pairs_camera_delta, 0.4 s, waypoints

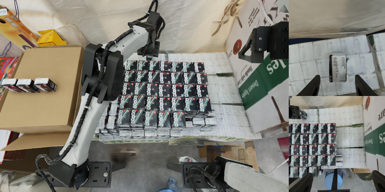R 285 -99 323, 2 -3 100, 100 2 -2, 94. L 26 -231 720, 8 -2 100, 99 14 -8, 56. Camera 642, -1 -43 -90

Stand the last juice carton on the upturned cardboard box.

R: position x=+0 y=+0 z=+0 rotation rx=+0.0 ry=-0.1 rz=+0.1 | L: position x=+2 y=+2 z=+28 rotation rx=+1.5 ry=-0.6 rz=-1.8 grip=+1
